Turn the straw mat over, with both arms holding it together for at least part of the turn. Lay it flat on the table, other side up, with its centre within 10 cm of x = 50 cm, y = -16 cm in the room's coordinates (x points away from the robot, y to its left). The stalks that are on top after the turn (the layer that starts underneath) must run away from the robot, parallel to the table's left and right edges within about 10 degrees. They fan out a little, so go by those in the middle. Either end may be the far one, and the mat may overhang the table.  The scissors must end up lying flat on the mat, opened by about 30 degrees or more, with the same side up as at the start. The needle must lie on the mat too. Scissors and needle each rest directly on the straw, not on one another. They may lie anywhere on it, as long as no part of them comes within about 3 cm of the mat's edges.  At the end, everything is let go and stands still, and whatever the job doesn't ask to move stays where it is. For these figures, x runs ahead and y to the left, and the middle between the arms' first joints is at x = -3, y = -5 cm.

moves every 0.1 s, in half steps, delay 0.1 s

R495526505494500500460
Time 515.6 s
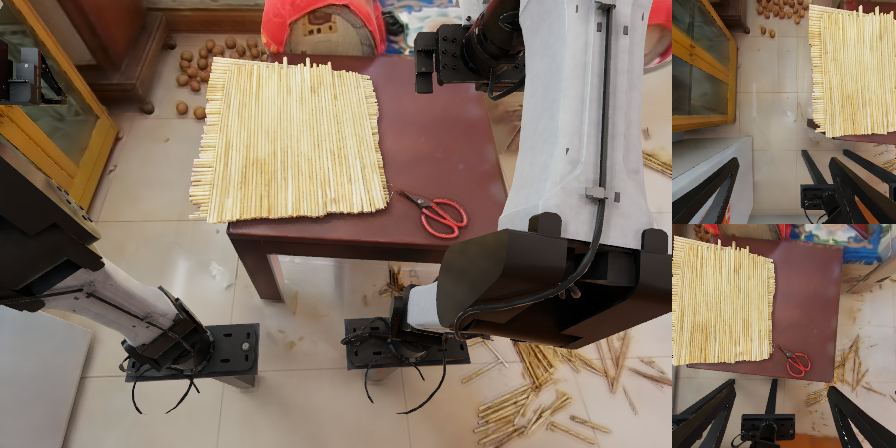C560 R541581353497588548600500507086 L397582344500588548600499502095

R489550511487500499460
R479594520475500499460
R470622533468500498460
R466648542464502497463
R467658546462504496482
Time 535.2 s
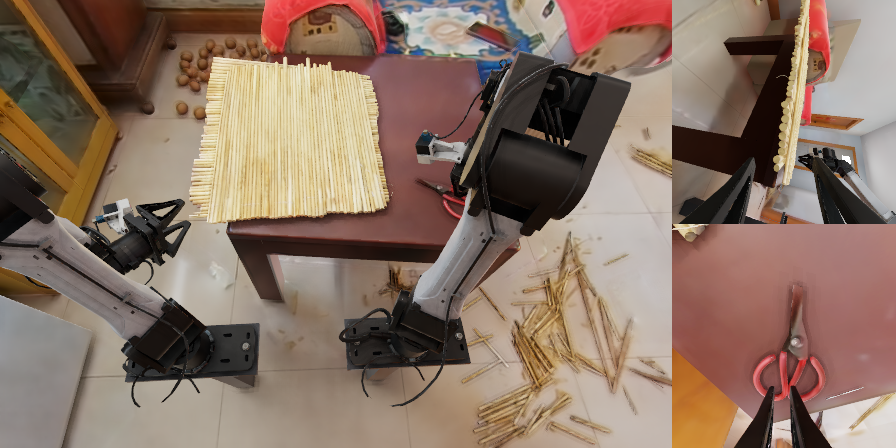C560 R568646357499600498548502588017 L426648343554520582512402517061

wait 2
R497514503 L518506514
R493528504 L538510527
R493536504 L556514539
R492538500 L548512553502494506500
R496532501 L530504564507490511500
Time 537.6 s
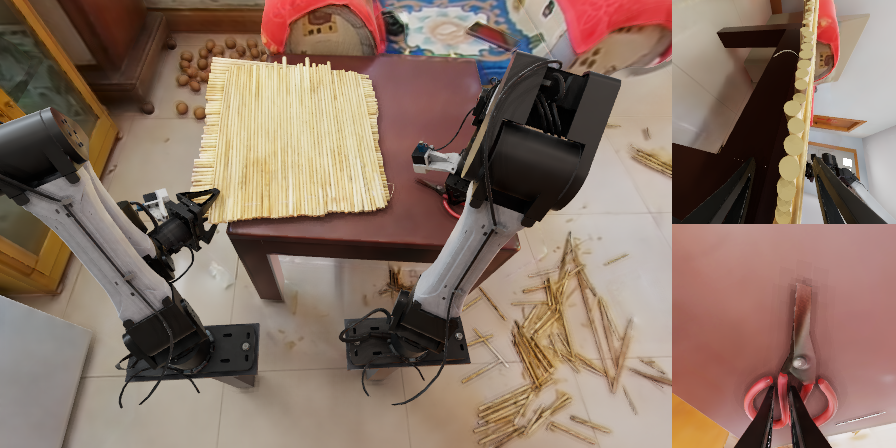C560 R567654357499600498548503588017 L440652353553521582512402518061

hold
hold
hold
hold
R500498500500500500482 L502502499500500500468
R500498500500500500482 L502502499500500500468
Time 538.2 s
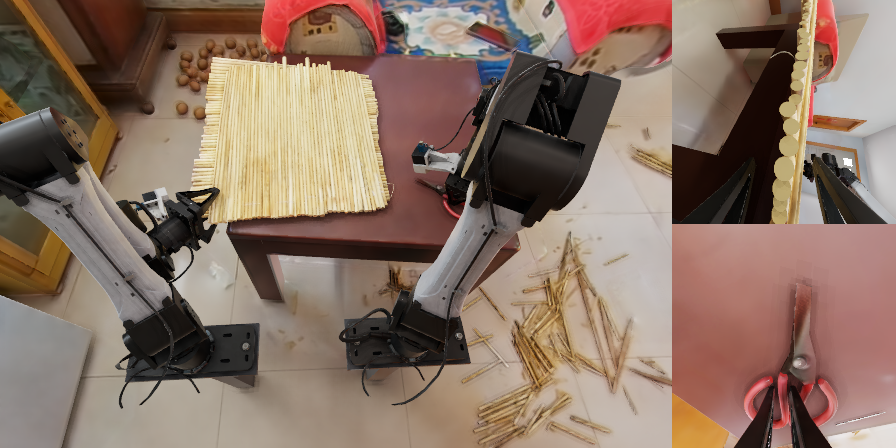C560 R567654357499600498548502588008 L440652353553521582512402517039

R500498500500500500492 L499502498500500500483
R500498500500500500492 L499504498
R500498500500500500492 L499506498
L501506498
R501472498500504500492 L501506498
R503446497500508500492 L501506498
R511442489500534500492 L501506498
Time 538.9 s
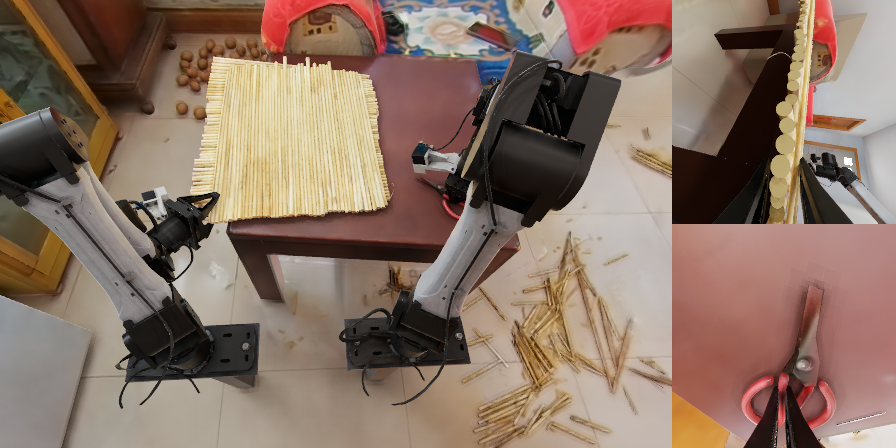C560 R567652357498600496550505586008 L440651353553520582512402516031

R521446486503558497492 L501504498
R527460476505578497492 L501504498
R531470471503588497492 L501504498
R533478468503592497492 L500504500
R528482467501592498492 L500504500
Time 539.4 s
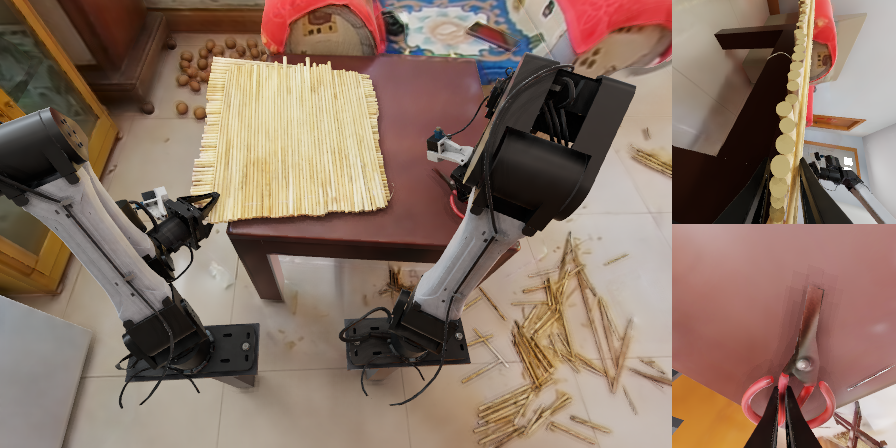C560 R571648352497600497582504557008 L440651353553520582512402516031

R526490466501590498492 L500504500
R527494470503586497492 L499504498
R521510478503564497492
R516524491505540495492
R513524503507522494492
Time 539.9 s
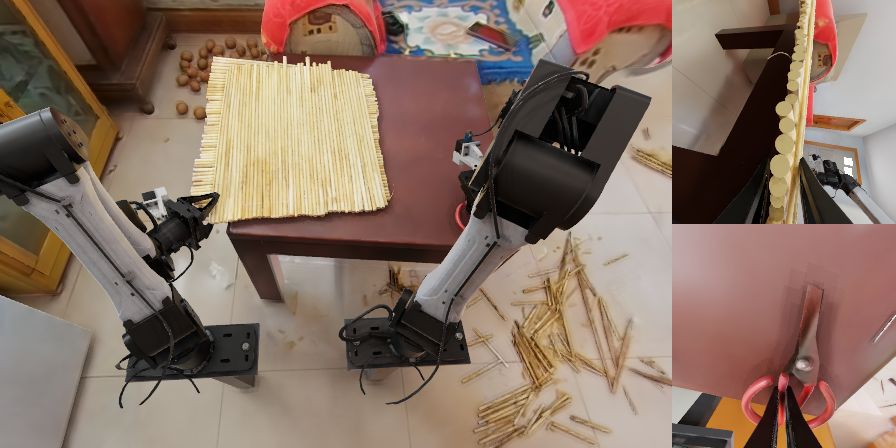C560 R573650345496600495598505521008 L440652353553521582512402517031

R512522507507512494492
R512514507507508496492
R512508505505504497492
R509506502
R509504502
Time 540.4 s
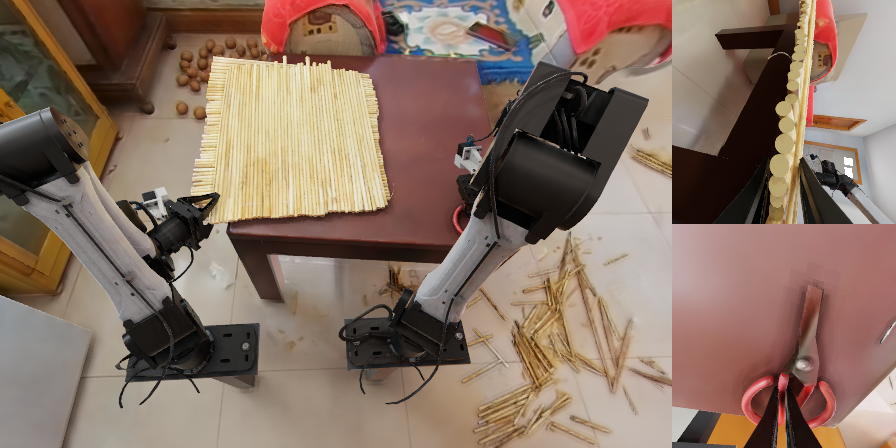C560 R573653346497600498598503518008 L440652353553521582512402517031

R508504500
R508504500
R508504498
R506502498
hold
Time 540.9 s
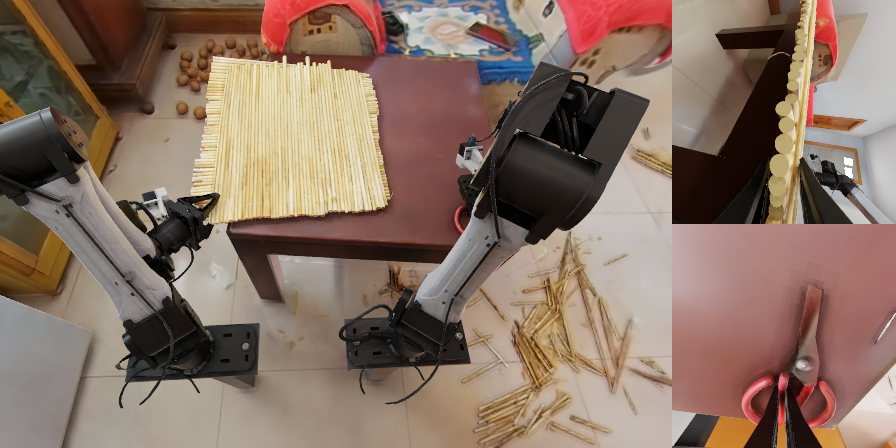C560 R574653346498600499599502517008 L440652353553521582512402517031

hold
hold
R500500500500500500514 L502500499500500500470
R499500498500500500508 L502500499500500500470
R500500500500500500506 L500508500497498503477
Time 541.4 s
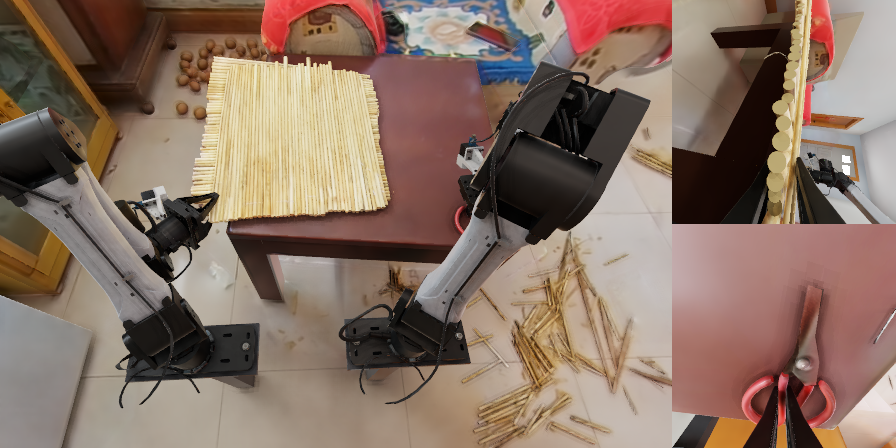C560 R574653346498600499599502517018 L440650353555518582511402514024

L499510502497498505477
L499512502497498505478
L499512502497498505490
L498512501497496505490
R500474500 L498494501496498509490
R499450498 L496478499497500513490
R492410502503512505540 L496438499504506522490
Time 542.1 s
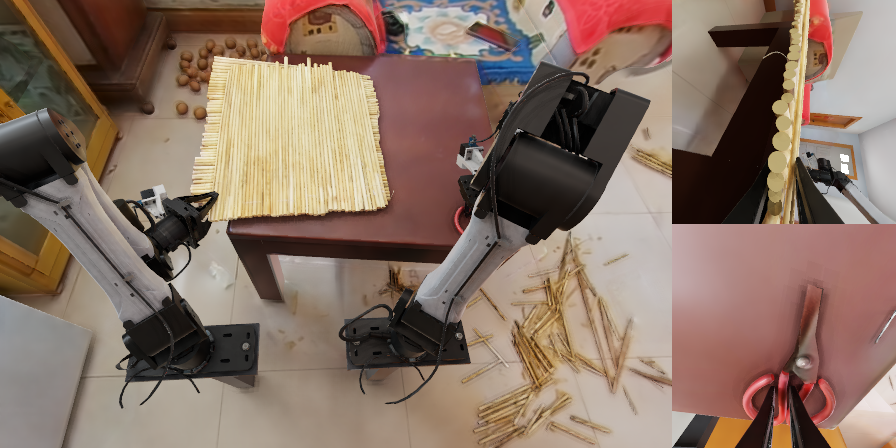C560 R574653345497600498599503516017 L440648353555518581511402515022

R488374509511522509540 L497414497510508528479
R475352515519538518540 L506388490519512532480
R459350511524550527539 L512380491523514531482
R445358504524556535530 L522374490518516535484
R437364505523560539511 L528350497519520540484
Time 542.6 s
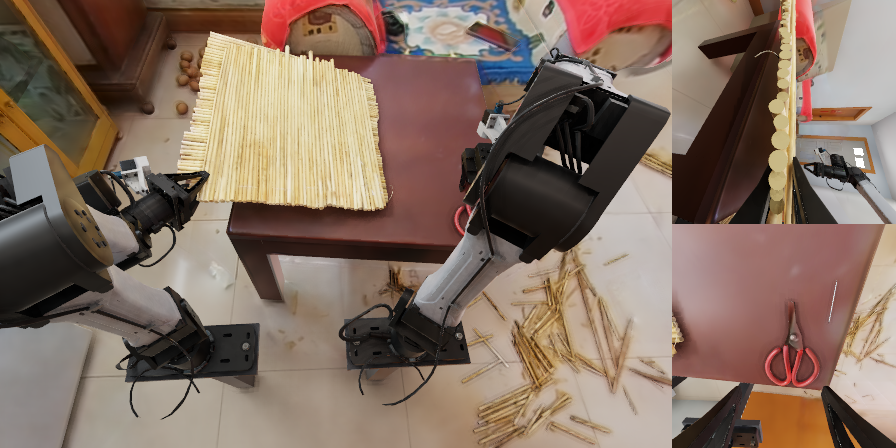C560 R570628349488599512599513492093 L441625352556522580528404507017

R436362509526562541500 L536332503520524551484
R435358513526564541500 L544330503517528555490
R434354516527564540500 L554334502516530558490
R432352518527566540500 L561334502518534559490
R427352520527562538500 L569338504523536562490
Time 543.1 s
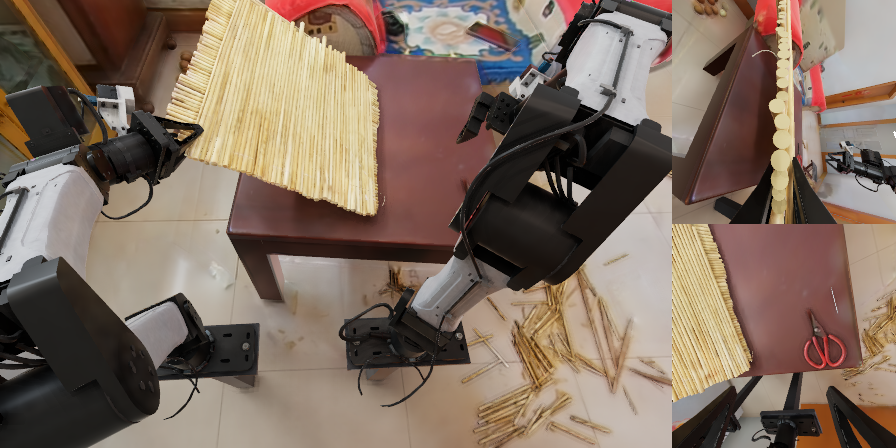C560 R560605352477591534583536459093 L448596355557539572559419497017

R424352525527560538500 L571340508525538562490
R417354529526556536500 L571352516529540561490
R417358529526554534500 L569360519531542560490
R415362531525552532500 L569372517535542559490
R418364533523550531500 L568382515538544556490
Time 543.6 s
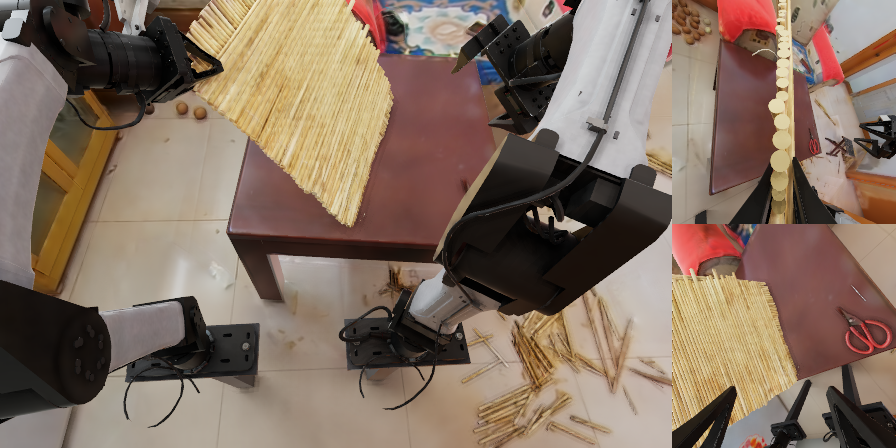C560 R546583357475582552561555443093 L461575360557554562579444475017

R419366537522548527500 L567396509539544554490
R425368537521548523500 L564406507541544551490
R432378539518548520500 L561420502544544548490
R439390541516548521500 L558430499546544546490
R456416537510544516500 L548444495549546543490
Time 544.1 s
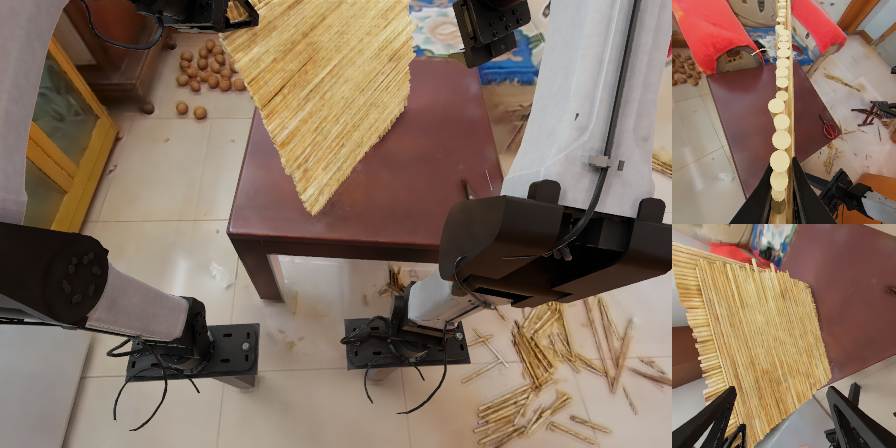C560 R525557366477570568537571440093 L475562363557562554578480441017

R472434526508540512500 L541452497551546542490
R493460514506530507500 L529464498552546540490
R505476505505522503500 L521472502556546537490
R512488499504514499500 L508484508556544532490
R508486500505508497500 L501494510558544530490
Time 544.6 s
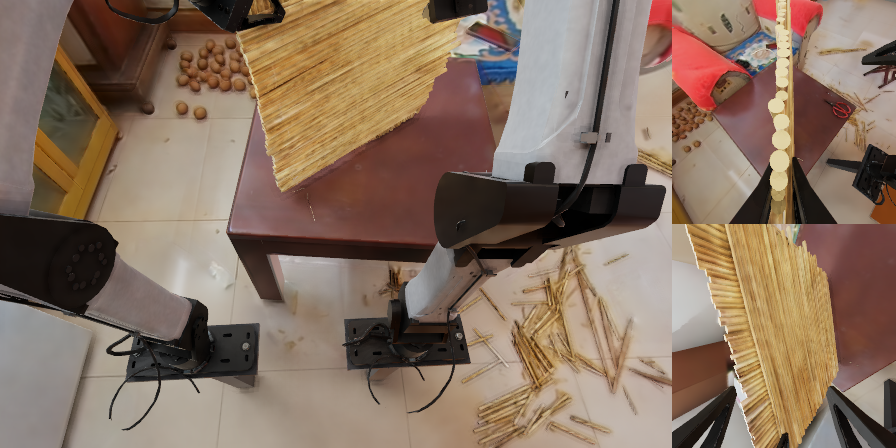C560 R521553369482569570524572435093 L480561360560563550559507420017

R504482501507504496500 L493502519559540527490
R502482501509502495500 L486508526561538525490
R501482504510502497500 L481516538560532521490
R501486504508500498500 L477522546560526521490
R501486502506500498500 L481518551557518518490
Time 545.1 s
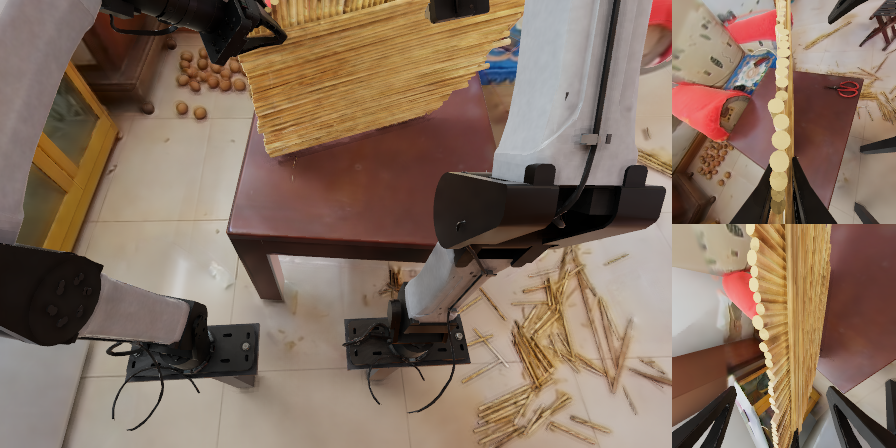C560 R522552369485569571524572435093 L479570361567557548530538413017

R500488500 L484514554552512517490
R497508513499498498494 L488494547542504509490
R493536527491498498494 L485480537533498506490
R491564544482498496489 L485468529525492501490
R488584555476500494492 L485464527521490501490
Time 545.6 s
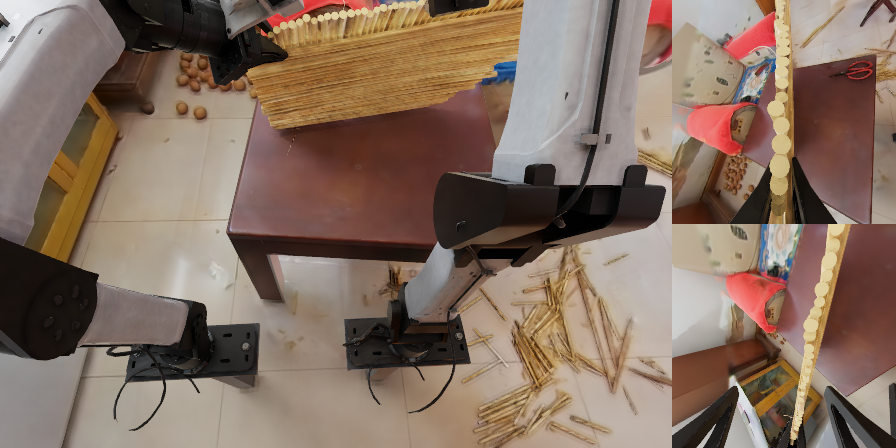C560 R521554371485569571525572435085 L479575364568555549521549415017

R490594563474500495488 L485462527520490499490
R490596563472500495492 L484462525520490499490
R494584553476502494488 L486462525520490499490
R494572545478502496492 L488462524518490499490
R498554530484502496500 L495462518518494497490
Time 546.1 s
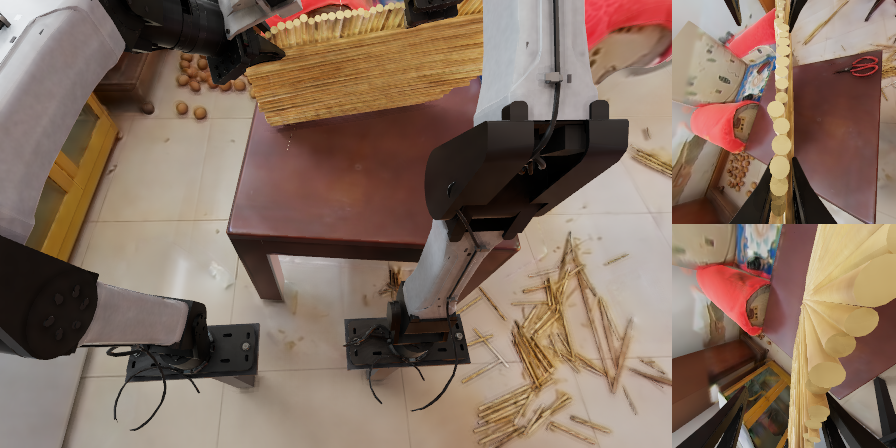C560 R519568382487579560528561426066 L476576367564556553524552418017

R503542520487502497500 L503462510515498494490
R503530510489502499460 L509462504515504494490
R503518503494502500460 L512464499512506492490
R502516501494502500460 L514464496513508494490
R502512506496500501473 L517468493513510494490
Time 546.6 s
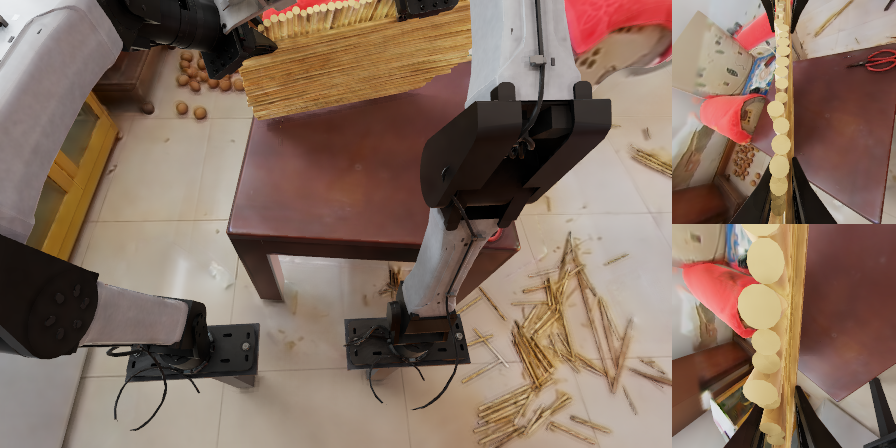C560 R519571382488581557528558423019 L475575369561555557527553420017

R500512506496500501482 L518472491511512495490
R500508506499502502482 L518474489507510494490
R500506506499500502482 L516474490507510494490
R503518512509504504490 L515488502515512496490
R505530517518508505490 L514504513524516498490
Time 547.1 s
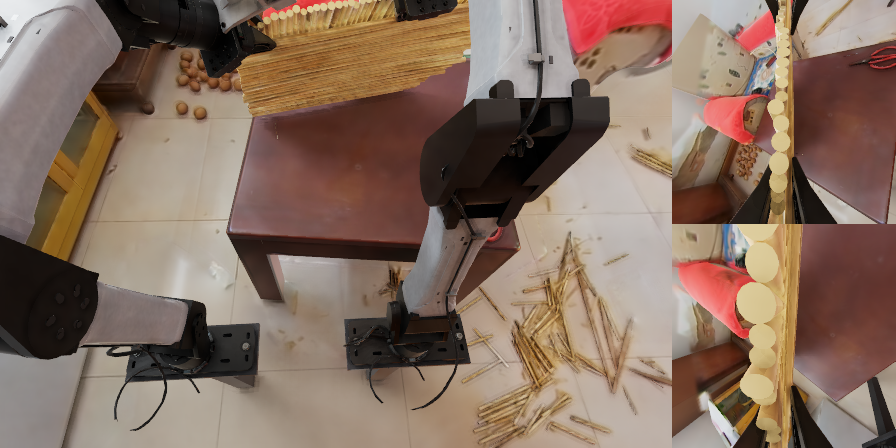C560 R519573383488581558526559423019 L474575370561554558525557422017

R502542524527510507490 L515524525532518497490
R505546532532512504490 L513534534534520497490
R498550532536514505490 L508540537538522496490
R492550531538516504490 L502542537539524498490
R477550521538520502490 L487546530538528496490
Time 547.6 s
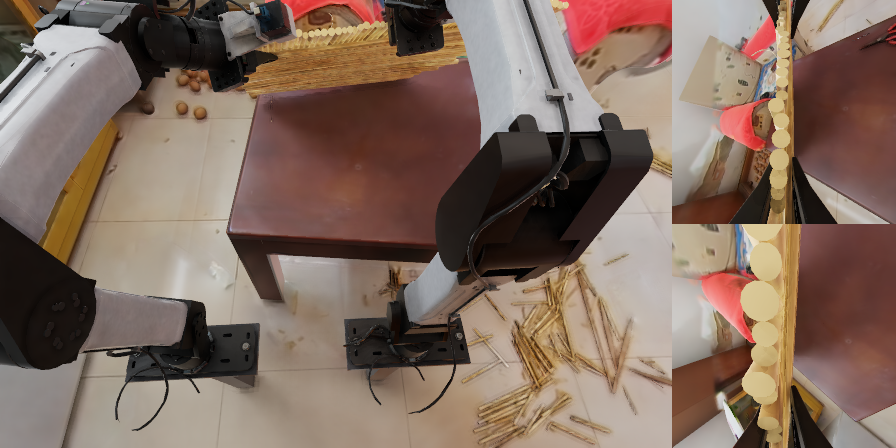C560 R518584385488570570518571432018 L473585375563546562516571431017

R466550511537522500490 L476548525536532494490
R457550501537528498490 L464550520535536493490
R454548490536530496490 L461550515533540491490
R459536488529528494490 L469538508528538490490
R470524487525526493490 L480526501522536490490
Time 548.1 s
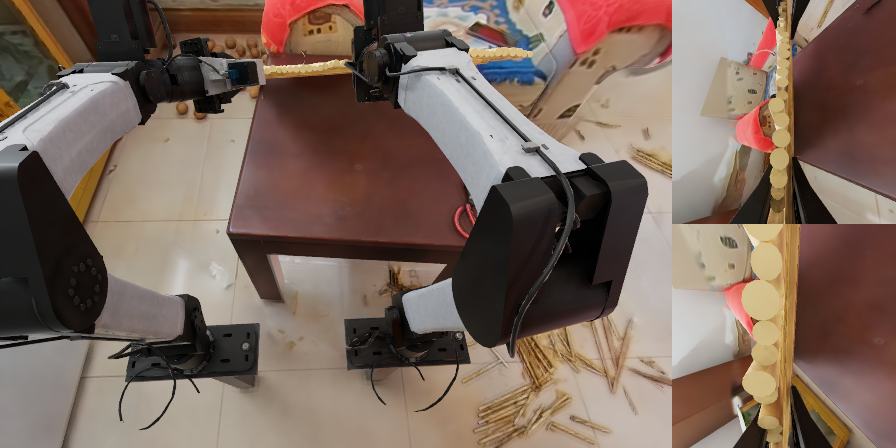C560 R505598385496554584507584447018 L459598381569536562505584446017

R482512488518522491490 L493516496517530487490
R491512484514520490490 L499516490511528489490
R504512484506516490490 L512516484503526487490
R513512486502512491490 L520516482496524486490
R517510487497508490490 L526516481494520487490
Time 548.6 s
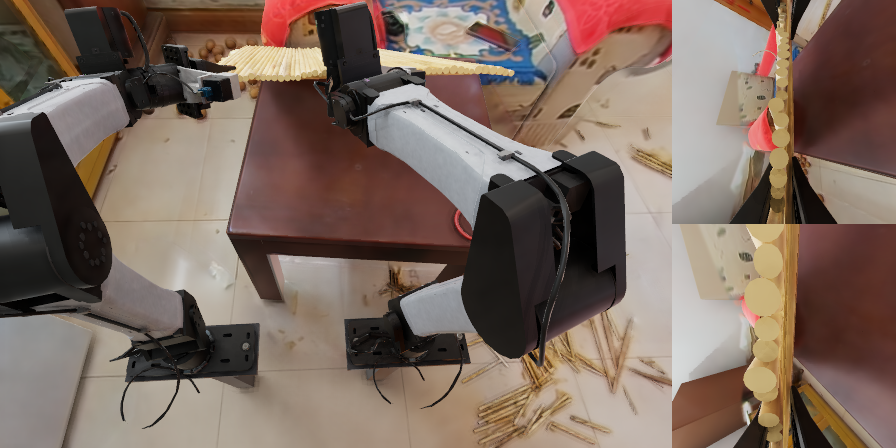C560 R501600385501546589503589454018 L454599383572531562501589454017

R518508489497506490490 L526514481492520486490
R515506488497506490490 L526514481492520486490
R515508488497506490490 L526514481492518486490
R516506490495506491490 L523514479492518486490
R512506491496504493490 L521510478492516488490
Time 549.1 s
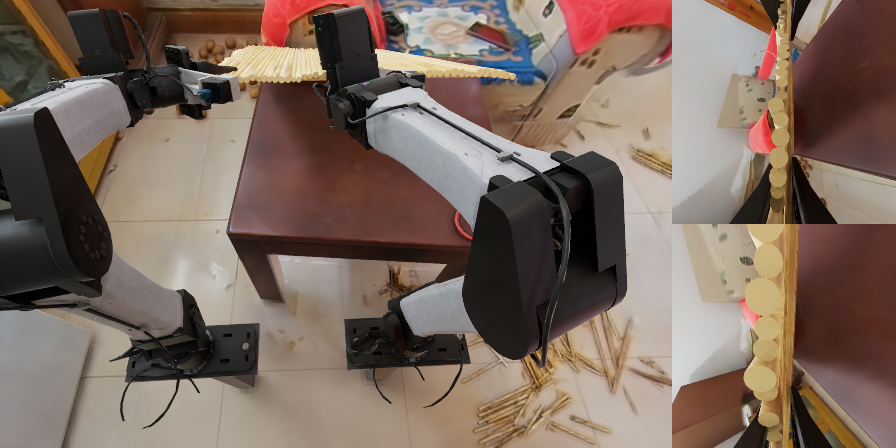C560 R502600384504546589503589454018 L455600383574529560501589455017

R511506493496502493490 L519508478491514490490
R508504498 L518506481494512491490
R506504498 L516502483494510491490
R504504501 L514502484494508493490
L513500486496508493490
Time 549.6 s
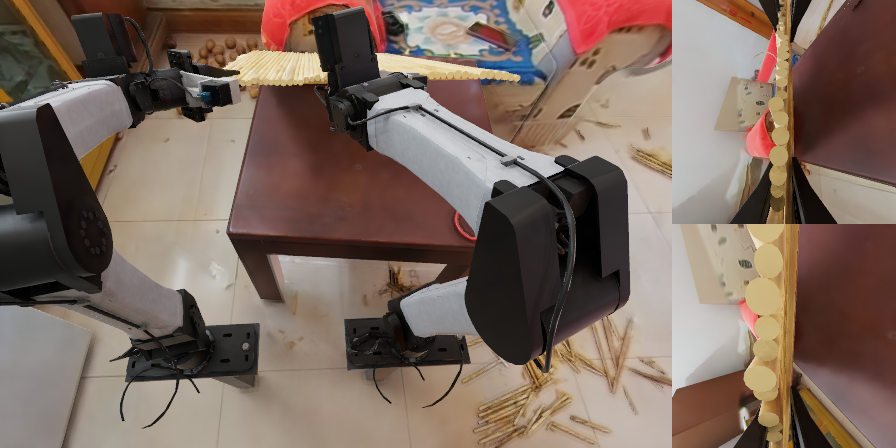C560 R502600383505547588504588452018 L456601382576529558502588453017

L513498486496508493490
L513496486497508495490
L513496488498508494539
L511494489498508494539
R499496504 L507498494499504498530
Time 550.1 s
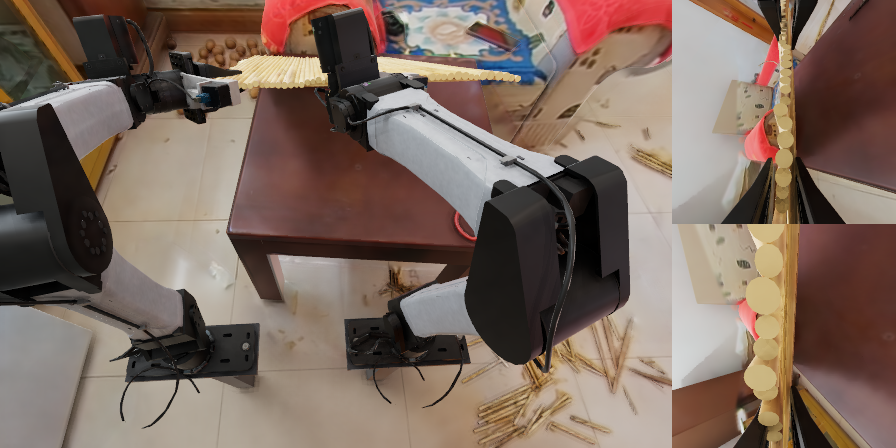C560 R504604382507551586509585449018 L461598379584523549503588453054

R492476510510498506490 L484512510498488507500
R492474510511502509490 L473524522495480512500
R492474510509502510490 L473524524495480512500
R492476510509502510490 L473524524495480512500
R494476510509502510490 L466516505495480512500
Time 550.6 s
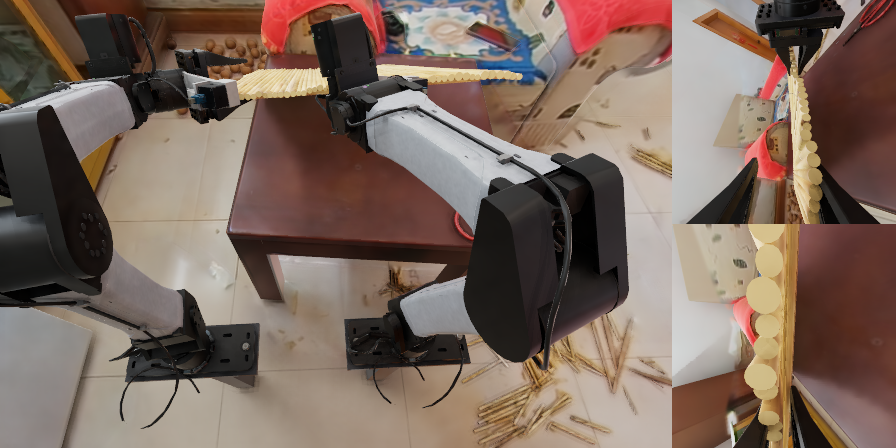C560 R504604382507551586510585449018 L461597378585522548503589454055

R494476508509502510490 L456508489495482512500
R481484505513504509490 L443496464495482512500
R469494502515508508490 L433490446494486510500
R456508497520514505490 L413492441491480505500
R447520494522518504490 L396496443486472502500
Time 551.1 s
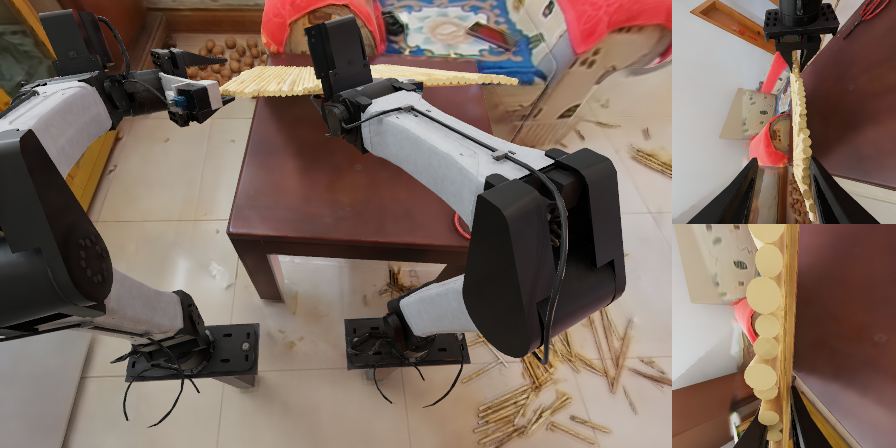C560 R498606381509548587508587451018 L449592370579524556505589455055

R448526491524522504490 L373506458485462500500
R450524493524526506490 L363518469485454498500
R453524494524526506490 L368526480487456499500
R457526493526526505490 L380526485490458501500
R479536493524522504490 L406526490490468503500
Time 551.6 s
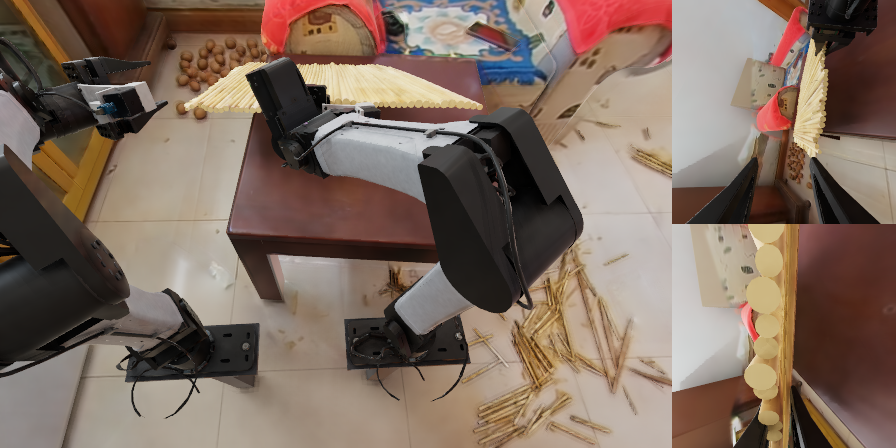C560 R486614380516540590505591459018 L425590364563524574518588457055

R502546491522518504490 L426524493493474504500
R516554491519514503490 L452524499492484502500
R516560490516510504490 L469524502490488503500
R513564486504504501515 L479524506490492503500
R507568481493498498515 L481526507490492503500
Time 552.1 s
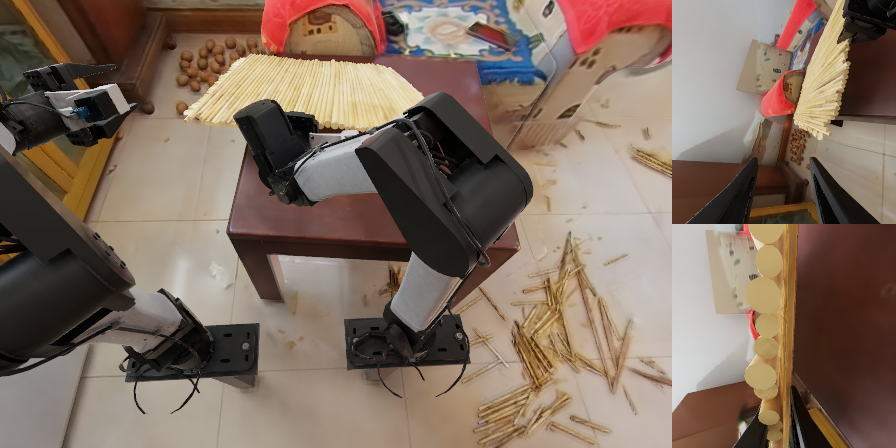C560 R485625380521530593499595469025 L418590363556524579520589459055

R502570479480490495523 L481526507490492501500
R498576476471482493511 L483528505490492501500
R494580477463476493513 L483526505490492501500
R493590475456472491508 L485522504492494502500
R495594474451470488512 L490516503494496502500
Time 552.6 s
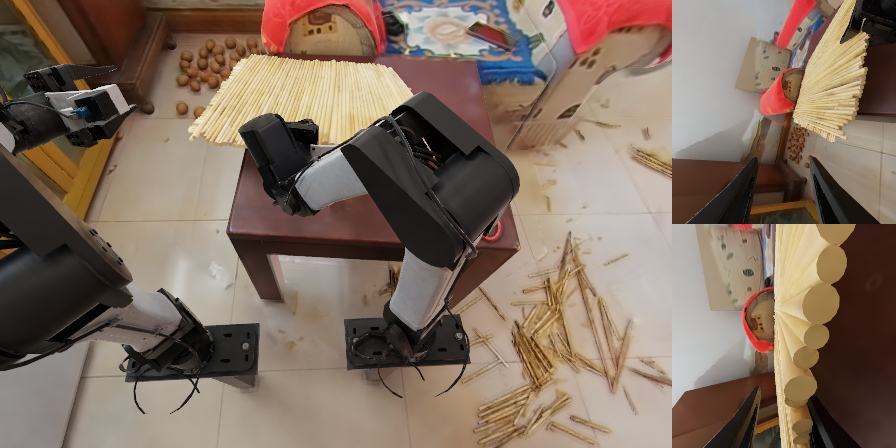C560 R483631379513538591501592461051 L416592363555526580521588457055

R495594472449470489508 L494510502
R495596472449470487505 L498502499
R494596471448468485500
R494592471448470485500
R494586471451470486500
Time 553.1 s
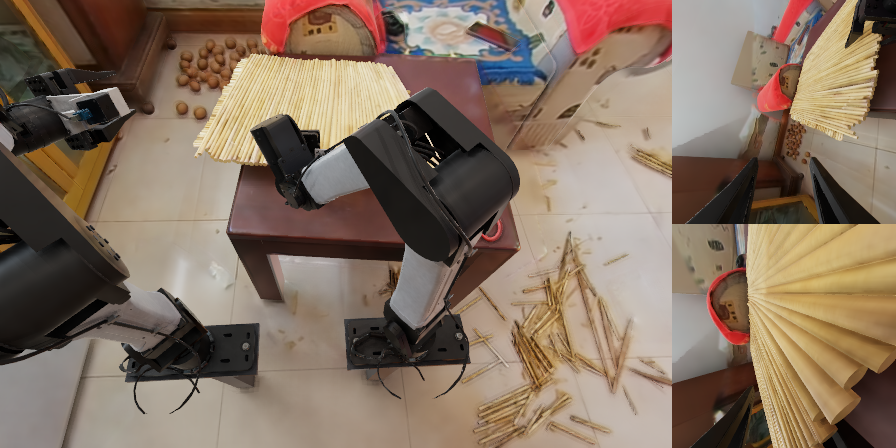C560 R483642377503556583508583444057 L416593363554527580521587456055

R494568456462476490500
R498554440470482489500
R503544427477486490500
R509542417477488490500
R519520416479492491500
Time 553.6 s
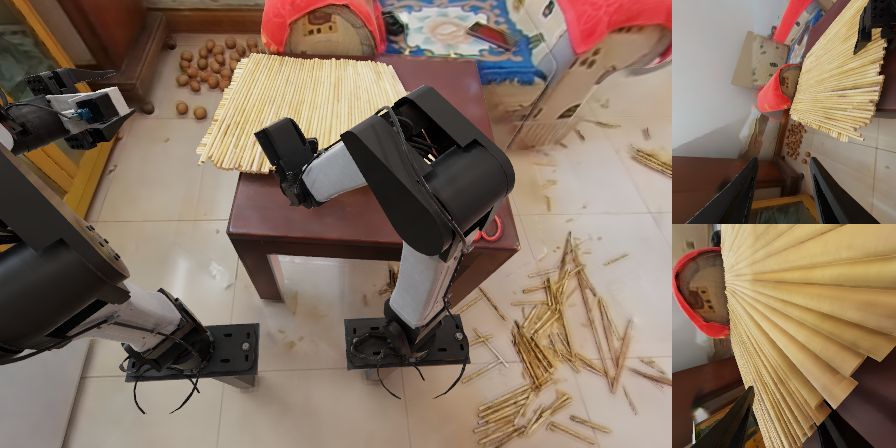C560 R481646372498562579512578439057 L416593363554527580521587456055

R527498424483494492500
R551458436483494490500
R574432443482492486500
R614458438469470471460
R643498432455448456460
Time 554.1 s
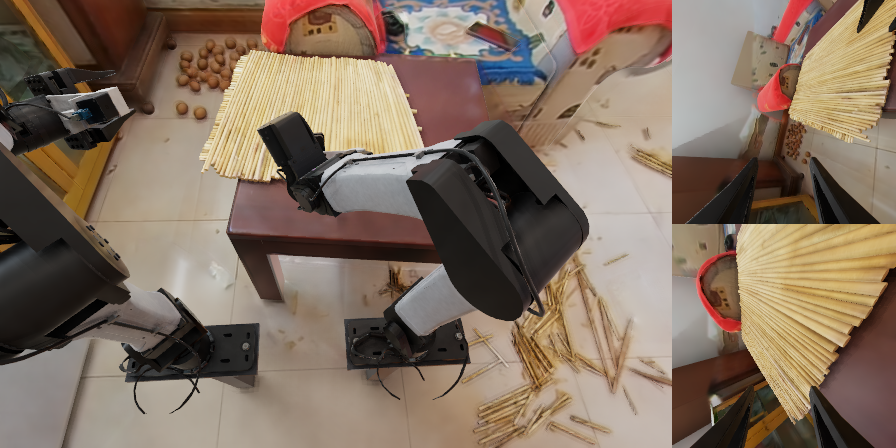C560 R488628367495557582510582444040 L416593363554527580521587456055

R650550426442426445478
R635590410432408440500
R612610401425394444500
R595600398425386452500
R584576405429384461500
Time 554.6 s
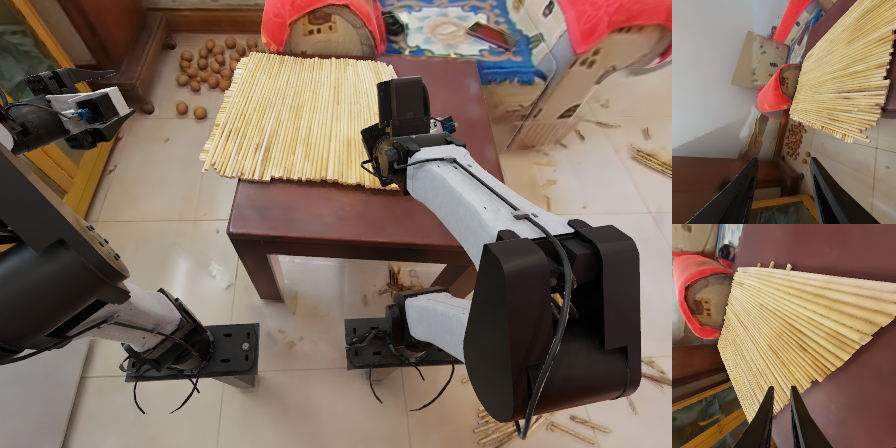C560 R529630363495578562556554437019 L416593363554527580521587456055

R579566408433384468500
R576562405434386472500
R577558400434388477500
R575550403435390480500
R578544404435394482500
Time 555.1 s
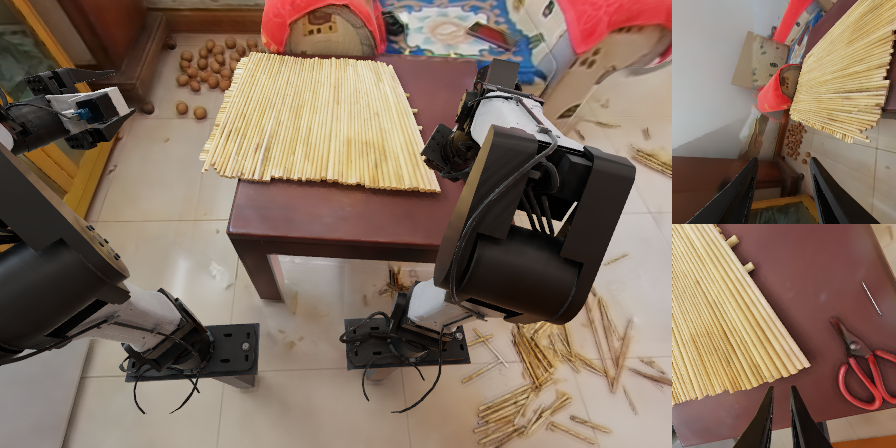C560 R555635358495594535591518463019 L416593363554527580521587456055

R580544406438398484500
R580544406436402484500
R545558413447424494500
R508568423455444504500
R475558432465464516500
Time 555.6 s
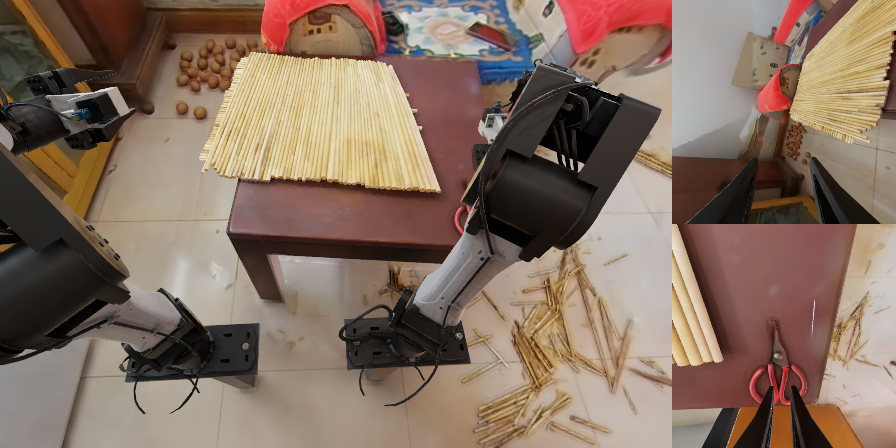C560 R579640353507599510600492506019 L416593363554527580521587456055

R462544442472478520500
R454534446475488523500
R450528445478494525500
R447528444478496527500
R447528444476496527500
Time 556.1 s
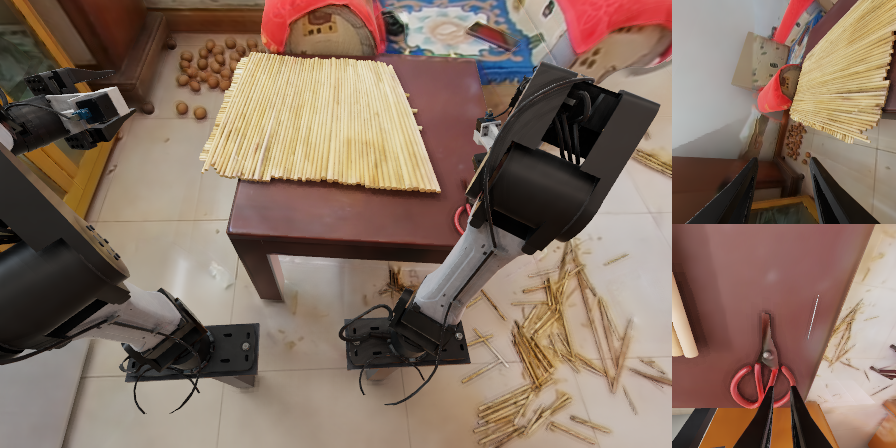C560 R580643352508599507598491515018 L416593363554527580521587456055

R450524447478498527500
R459516457483500521500
R466510466486500516500
R476504473489500511500
R485500483491500506500
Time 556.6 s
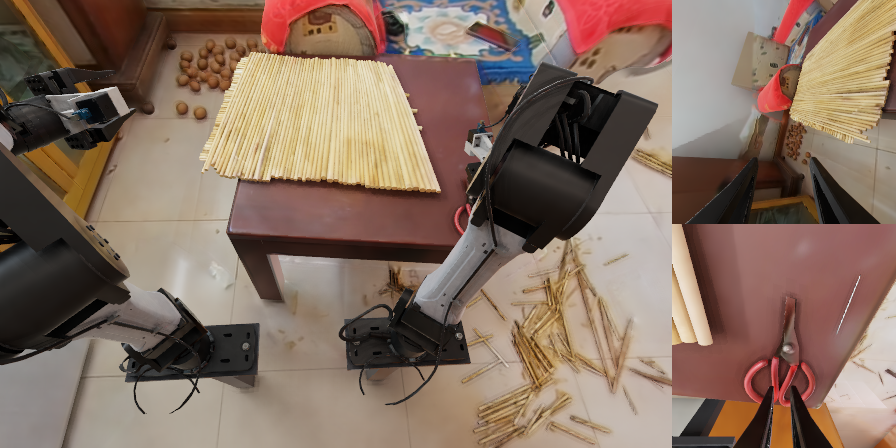C560 R575645347500600501599500516018 L416593363554527580521587456055

R493500489495500503500
R497498497
hold
R503498503
R503498505
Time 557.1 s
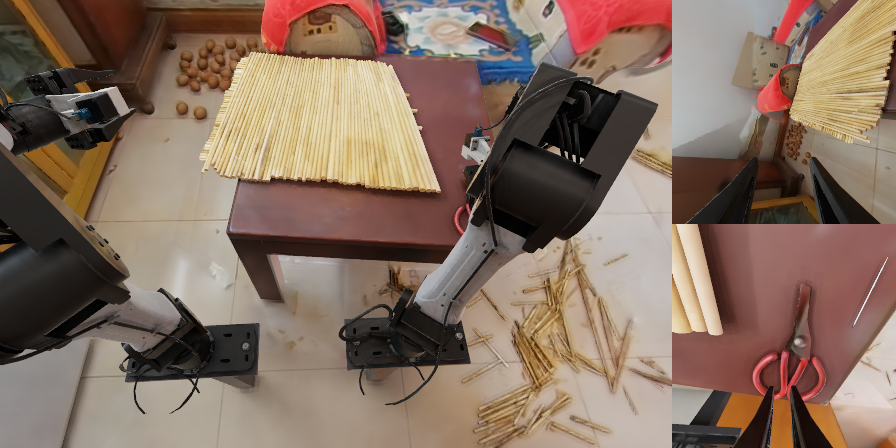C560 R574646345498600498599503516018 L416593363554527580521587456055

R503498505
R503498505
R503498505
R503498505
R505498505
R505498505
R505498503
R503498503
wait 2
R501514504500508500500
R500530506500516500500
R499538504500516500500
R496542499500512500500
R492538494498506501500
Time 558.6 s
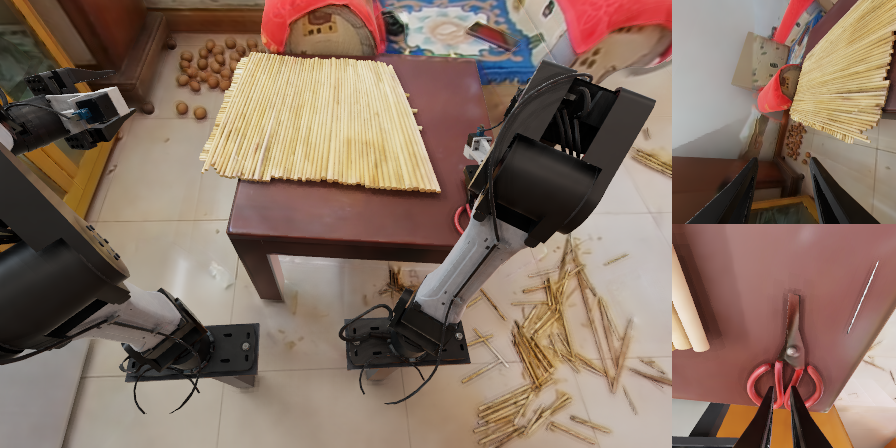C560 R575649347499600500599501510018 L416593363554527580521587456055

R492534494
R494526493
R492518492
R491512490
R491512488
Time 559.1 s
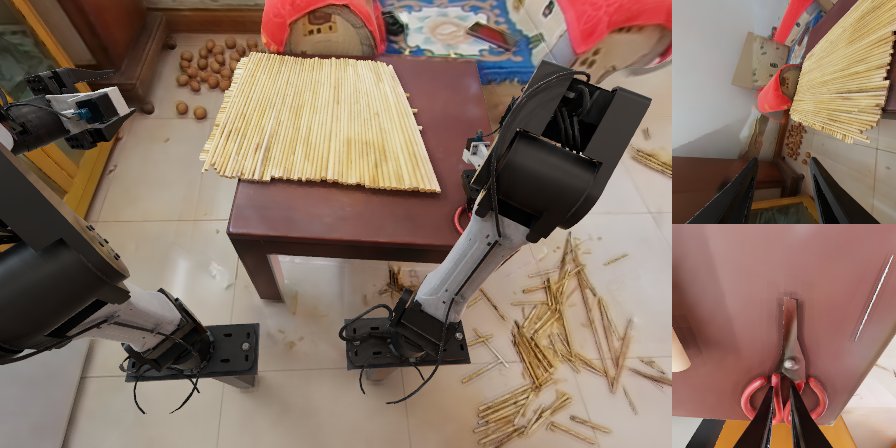C560 R575652348499600501600501509018 L416593363554527580521587456055

R490512486
R488512487
R488510487
R488510487
R489494489
R489478489
R489480489
R489480491
R496482499
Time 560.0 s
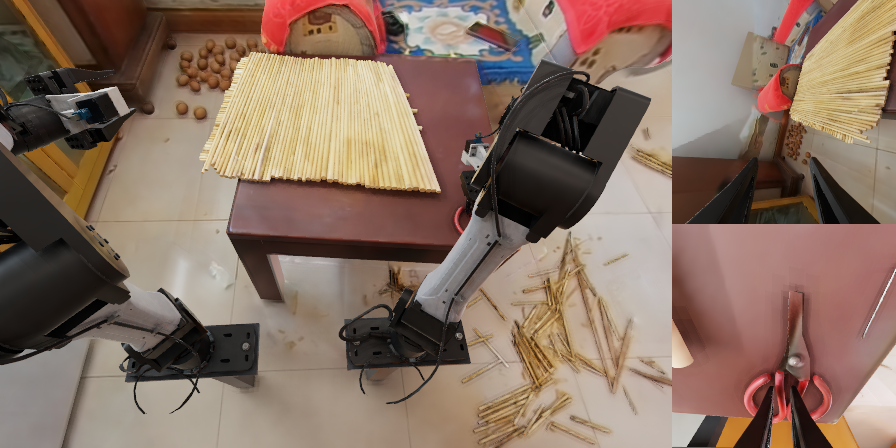C560 R574652346497600498600503509018 L416593363554527580521587456055

R499484502
R501488504
R501492504
R502496506
R501500504
R501502504
R499506502
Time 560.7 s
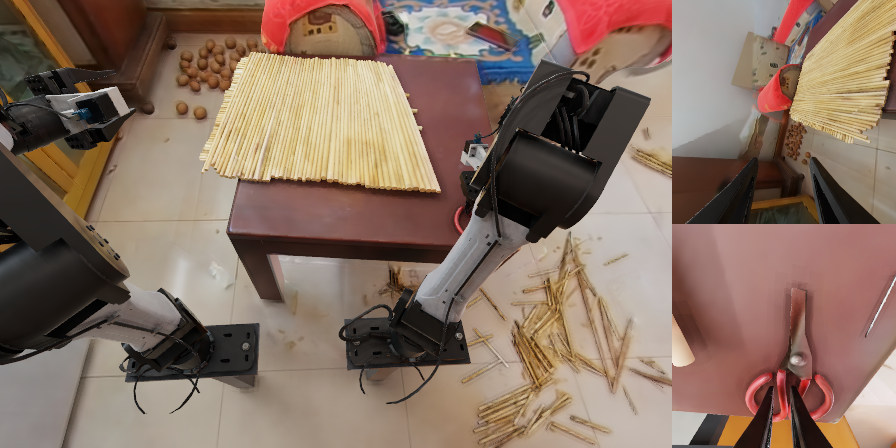C560 R574652347498600499600502509018 L416593363554527580521587456055

R498508499
R498510499
R498508499
R498506499
R497504497
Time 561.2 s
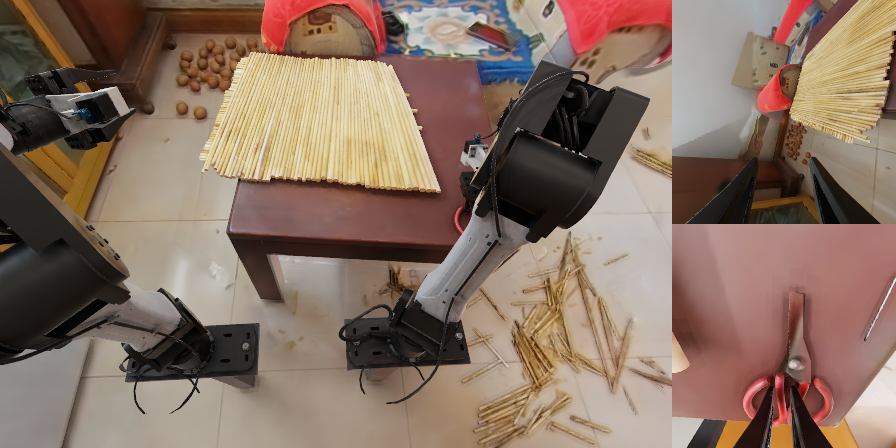C560 R574653347499600500600501509018 L416593363554527580521587456055

R497504497
R495504497
R497504497
R497504497
R497502497
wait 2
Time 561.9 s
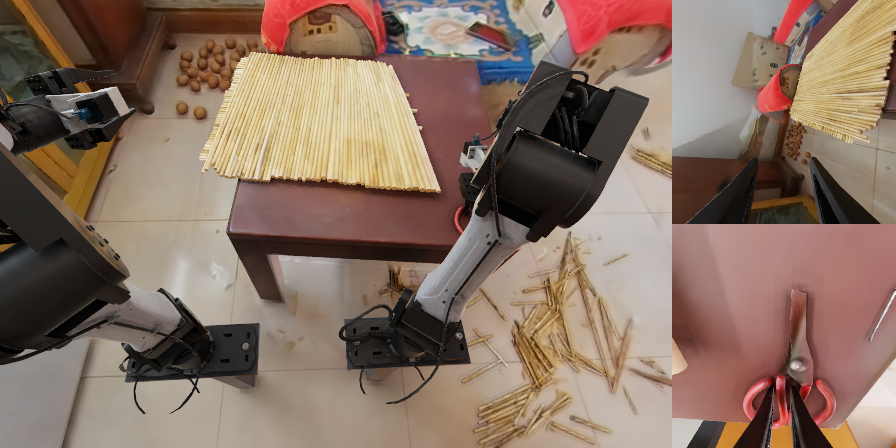C560 R574653347498600499600502509018 L416593363554527580521587456055

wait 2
R500500500500500500482
R500500500500500500482
R500500500500500500492
R500500500500500500492
R498500501500500500492
